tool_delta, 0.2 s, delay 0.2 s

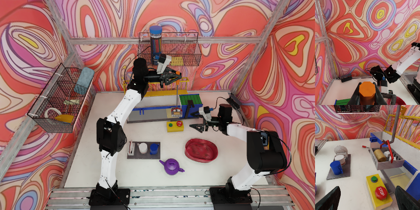R 198 710 475, -97 16 20, 20 0 98, 79. L 102 446 548, 99 -8 -6, -6 0 -100, 17. Camera 891, 0 77 64, 100 0 0

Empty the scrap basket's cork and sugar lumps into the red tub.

R508496499504503499501 L508535519492493501483
